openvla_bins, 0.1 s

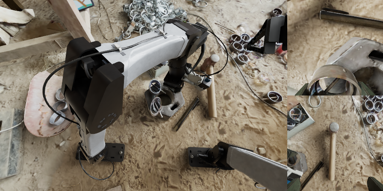R 319 -126 292, 5 -11 99, 100 0 -5, 92. L 145 -45 497, 26 45 86, -51 82 -27, 66. Camera 542, -4 -38 -92

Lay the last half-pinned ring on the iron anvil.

128 128 128 128 128 128 255 128 129 129 128 128 128 68
